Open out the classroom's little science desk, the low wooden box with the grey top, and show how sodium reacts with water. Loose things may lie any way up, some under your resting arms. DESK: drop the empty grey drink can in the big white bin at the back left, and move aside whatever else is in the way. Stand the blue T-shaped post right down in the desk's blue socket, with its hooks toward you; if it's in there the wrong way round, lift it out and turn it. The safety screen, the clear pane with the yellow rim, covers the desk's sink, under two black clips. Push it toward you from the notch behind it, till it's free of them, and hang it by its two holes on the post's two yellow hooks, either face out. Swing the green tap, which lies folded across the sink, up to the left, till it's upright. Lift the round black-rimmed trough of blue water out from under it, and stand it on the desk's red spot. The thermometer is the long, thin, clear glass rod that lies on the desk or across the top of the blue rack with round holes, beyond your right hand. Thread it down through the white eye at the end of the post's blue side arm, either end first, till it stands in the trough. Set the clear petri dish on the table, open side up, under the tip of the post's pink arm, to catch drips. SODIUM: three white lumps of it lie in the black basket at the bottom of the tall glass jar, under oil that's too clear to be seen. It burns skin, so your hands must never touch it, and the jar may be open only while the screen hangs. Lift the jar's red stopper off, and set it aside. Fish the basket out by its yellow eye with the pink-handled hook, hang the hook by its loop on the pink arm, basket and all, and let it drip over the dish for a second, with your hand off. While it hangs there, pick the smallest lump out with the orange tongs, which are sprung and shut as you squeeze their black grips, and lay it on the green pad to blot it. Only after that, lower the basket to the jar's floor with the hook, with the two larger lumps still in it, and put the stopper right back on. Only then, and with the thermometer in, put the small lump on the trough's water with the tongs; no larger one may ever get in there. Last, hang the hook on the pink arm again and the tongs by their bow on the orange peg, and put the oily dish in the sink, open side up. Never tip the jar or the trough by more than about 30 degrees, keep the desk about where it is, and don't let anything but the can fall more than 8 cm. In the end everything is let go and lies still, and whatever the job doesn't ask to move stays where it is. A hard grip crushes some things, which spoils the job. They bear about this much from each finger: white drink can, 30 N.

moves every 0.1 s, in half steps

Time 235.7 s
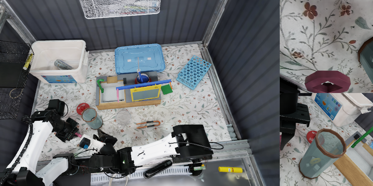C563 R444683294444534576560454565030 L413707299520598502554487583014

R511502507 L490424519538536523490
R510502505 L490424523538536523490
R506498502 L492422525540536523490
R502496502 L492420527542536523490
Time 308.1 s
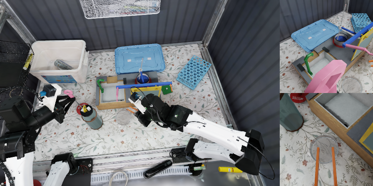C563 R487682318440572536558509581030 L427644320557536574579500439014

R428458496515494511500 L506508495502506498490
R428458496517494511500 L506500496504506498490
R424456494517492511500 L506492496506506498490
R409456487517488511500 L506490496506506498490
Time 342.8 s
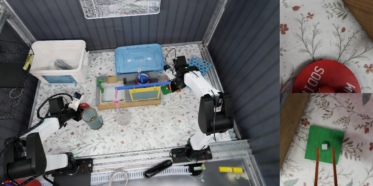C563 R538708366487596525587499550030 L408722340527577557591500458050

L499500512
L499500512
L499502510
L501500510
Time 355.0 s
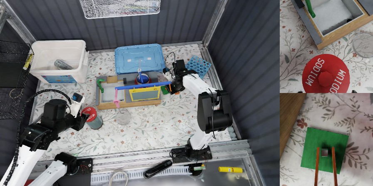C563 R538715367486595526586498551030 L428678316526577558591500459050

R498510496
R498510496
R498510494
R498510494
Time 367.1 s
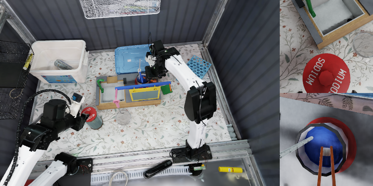C563 R504692371464593512590530531027 L427678316526577558591500459050

R500500500498500498504
hold
hold
hold
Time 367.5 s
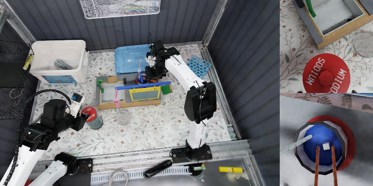C563 R504692371465593512590530531030 L427678316526577558591500459050

R498500504
R496500504
R498504502
R498506500
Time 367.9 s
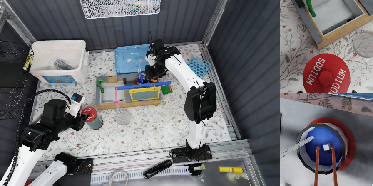C563 R504691371465593513590530531030 L427678316526577558591500459050

R498510500
R498510500
R498510500
R498508500
R498504500
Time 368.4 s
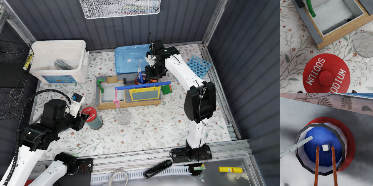C563 R504692371465593512590530531030 L427678316526577558591500459050

hold
hold
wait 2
R505488492498500500500 L502504498500492504474
R507478485494498498500 L504508494499486512474
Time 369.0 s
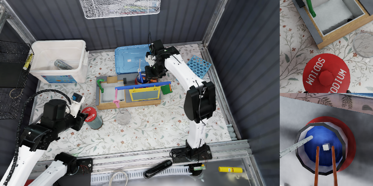C563 R504691371466593511590530531030 L428678316526577558591501459032

R507460487496496500500 L515512489499486516487
R507448489 L517514485499486518500
R516450501506490504500 L515514485499484518500
R525458510511484507500 L515518483496482522500
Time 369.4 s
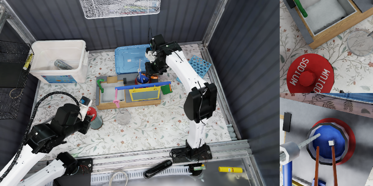C563 R504684371465593513590529533030 L434678313523578559590506458025

R549488514511482509500 L513516483496482522500
R569504520513482511500 L511516483498482522500
R571514516513484511500 L503514484500482522500
R567514513521476514500 L518518479498486526500
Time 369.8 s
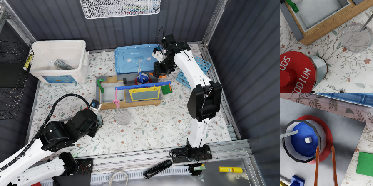C563 R516688375463592512588530538030 L442681309515581557590513458025

R561506515529468518500 L532518473498490530500
R545494512531470519500 L526516478498492526500
R540494507532468521500 L528524480496494528500
R538496499534468521500 L528528482494496528500
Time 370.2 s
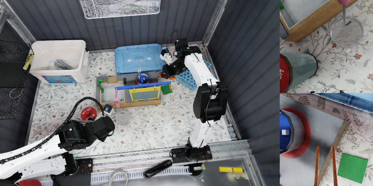C563 R526693376457589515581531549030 L452684305508584553587520455025

R537496495533468519500 L533524485494500528500
R535496491535468519500 L541534487488506527500
R535496491537466519500 L539540495486508525500
R536500483537466519500 L545544496482512525500
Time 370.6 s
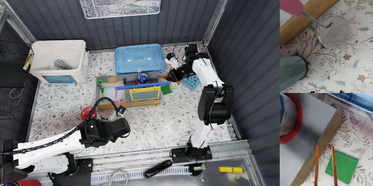C563 R534697374449584518572530562030 L462689305502588548584525451025

R536500483537466519500 L548554502476514520500
R534502481537466519500 L551558510472516518500
R530500480537466519500 L549560516471518514500
R524506472538462521500 L542562529469516512500
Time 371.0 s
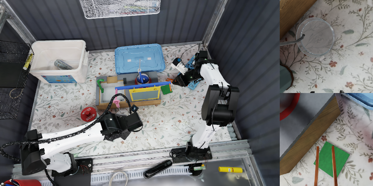C563 R542702372442579520562527574030 L472697308500593537579522443025

R521512466540460523500 L535564535467514511500
R509506469534466521500 L520550524473512510500
R497510462534466523500 L510546521477508510500
R488518455536462525500 L503542518481504513500
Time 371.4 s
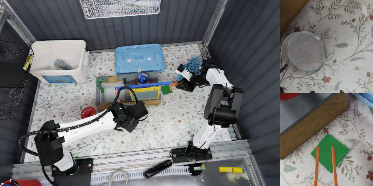C563 R546706367434572521548519586030 L478704315501596526578516439025

R475532438538458527500 L497532514485502513500
R465538433540456529500 L488526503489502513500
R459534438542458529500 L481518488491502513500
R456528446544458530500 L481512486493502511500
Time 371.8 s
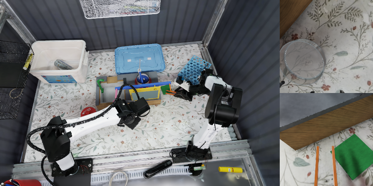C563 R542713358424562516527508596030 L480706317501597524578514439025

R465524457536468525500 L481512486493502511500
R471522464528478522500 L479512486493502511500
R478512472516488519500 L481512486493502511500
R484514479509494517500 L483512489495502512500
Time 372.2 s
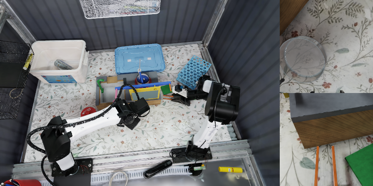C563 R539718354419557514515496599030 L478707317498598522577515438025

R489514485503498514500 L489510493497500508500
R489518483499500514500 L492504495
R489516483495502514500
R489510483495502514500
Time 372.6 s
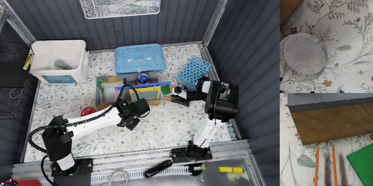C563 R539722354418556514513494599030 L477708316496598521577516438025

R489508481493502513500
R490510477491502515500
R488512473489504515500
R488510473489504515500
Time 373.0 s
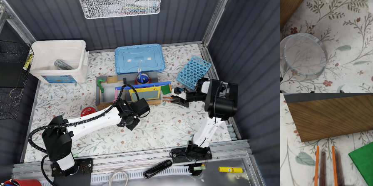C563 R539724354418556514513495599030 L477708316496598521577516438025

R488502475491504515500
R489496481493504513500
R490494479493504513500
R490494479491504513500
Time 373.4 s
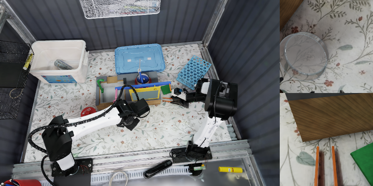C563 R538725354418555514513495599030 L477708316496598521576517438025

R490494479491502513500
R493494483491502511500
R495494488493502509500
R497496490496502506500
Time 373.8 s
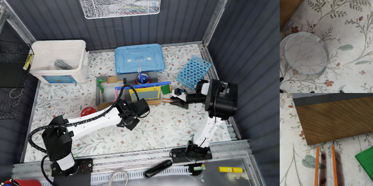C563 R537724352416552514515498599030 L477708316495598521576517438025

R497498492496500504519
R498500498498500502519
R500500500500500500510
hold
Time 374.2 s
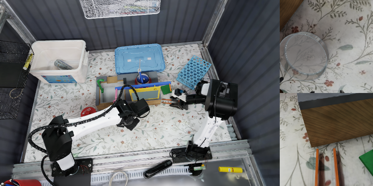C563 R537724351415551513515500599049 L477708316496598521577517438025

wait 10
R502478496496500500500
R503454488490502501500
R508438495486510501500
R514428505486518501500
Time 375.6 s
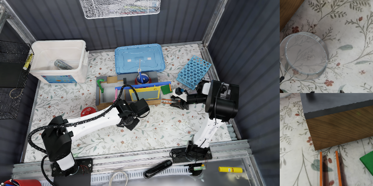C563 R538720350415551513517504598049 L477708316496598521577517438025

R517440511480528502500
R519458512472536504500
R518472505463540505500
R516478501461542507500
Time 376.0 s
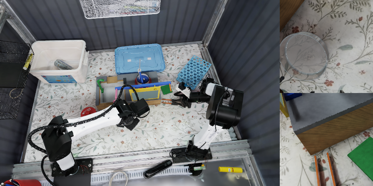C563 R540714351417551520533517593049 L477708316496598521577517438025

R516480499461544505500
R518480501463544505500
R520480502466544503507
R522484504466544501507
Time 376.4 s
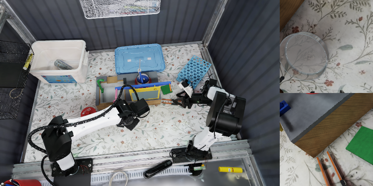C563 R542711350419552527548533581052 L477708316496598521577517438025

R524486504464544501500
R524486506464546501500
R524486506464546501500
R524488504466546499500
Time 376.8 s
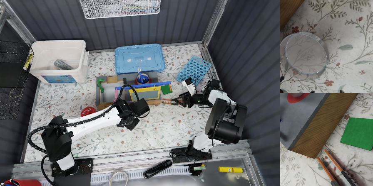C563 R544709350424556534563550559055 L477708316496598521577517438025

R524490506466546499500
R522492506466546499500
R521494508468548499500
R519496508468548499500
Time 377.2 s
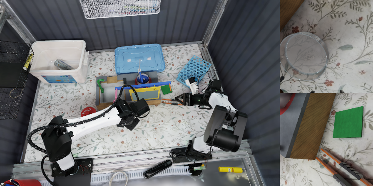C563 R547708349431561538572560534055 L477708316496598521577517438025

R517498509468548497500
R517498511470548498500
R513498509470546498500
R513496509470546498500
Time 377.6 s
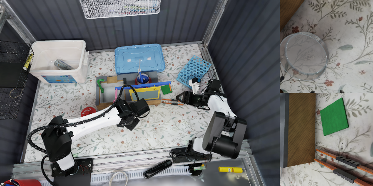C563 R548708349438567540576565509055 L477708316496598521577517438025

R513496509472546498500
R513496509472546498500
R513494507472546498500
R513494507470546498500
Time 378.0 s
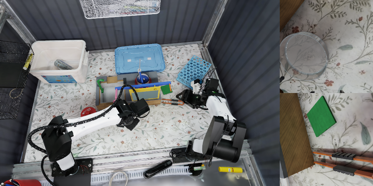C563 R548708348446574540573565479055 L477708316496598521577517438025

R513492507470546498500
R515486511472548496500
R517480515474548496500
R517476517476546496500
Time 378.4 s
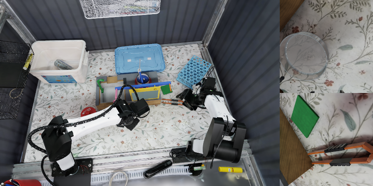C563 R548709346452581535564559452055 L477708316496598521577517438025

R517476515476546496500
R517480515476546496500
R515482513474546496500
R515484513474546496500
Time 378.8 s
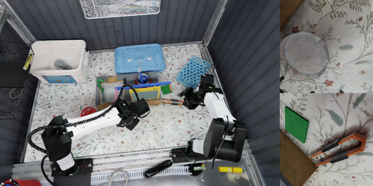C563 R549708346457585532553552433055 L477708316496598521577517438025

R515486513472546496500
R513488511472546496500
R513488509472546496500
R513488509472546496500
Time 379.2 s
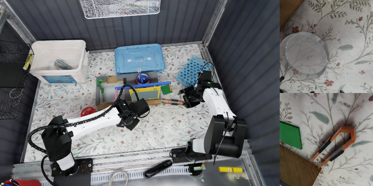C563 R549707346463590524535538414055 L477708316496598521577517438025

R513488509472546496500
R513488509470544496500
R511488507470544498500
R511488507470544498500
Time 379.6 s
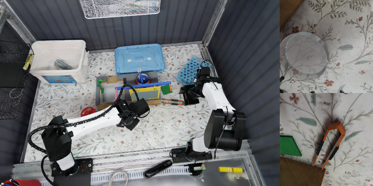C563 R549706347465592516515523404055 L477708316496598521577517438025

R512488505470544496500
R510488505470542496500
R510490505472540496500
R510490505474538496500
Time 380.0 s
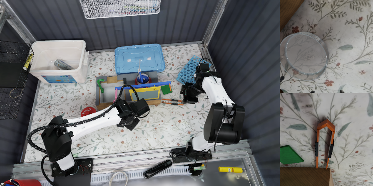C563 R550706347466594508495507400055 L477708316496598521577517438025

R510492505482526495500
R510492505493516491500
R510492505499508492500
R510492505501504490500
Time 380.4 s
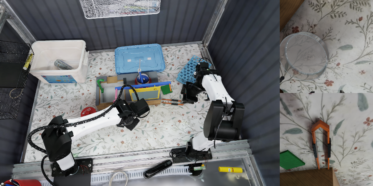C563 R550705347466594505486500401055 L477708316496598521577517438025

R507492507503502490500
R509492507503500490500
R507492509505500492500
R505492506504500494500
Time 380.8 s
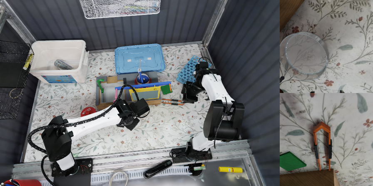C563 R550705347468595505486501401055 L477708316496598521577517438025

R504496504
R502496502
R500494504
R500494504
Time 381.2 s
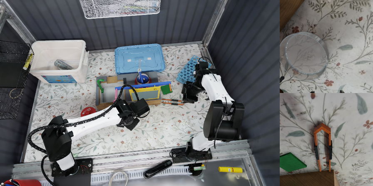C563 R551705348469595505486501401055 L477708316496598521577517438025

R500496502
hold
hold
hold
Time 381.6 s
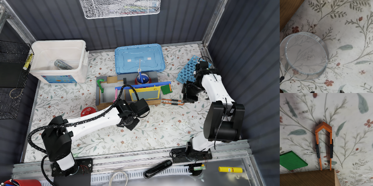C563 R551704348469595506486502401055 L477708316496598521577517438025

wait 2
R500502504498502502500
R501500508496504502500
R501500508
R502502506
R502508500494502502500
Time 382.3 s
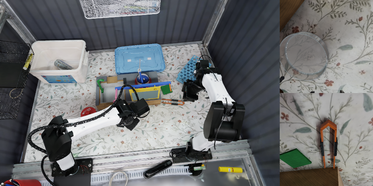C563 R551703349470595508485504401055 L477708316496598521577517438025

R500512498494502502500
R500512498494502502500
R500512500494502502500
R500510498494502502500
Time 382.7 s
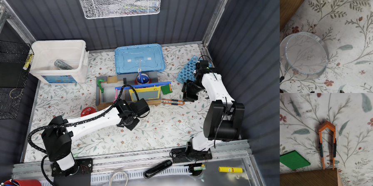C563 R551704349469595506485502401055 L477708316496598521577517438025

R500504500
hold
hold
hold
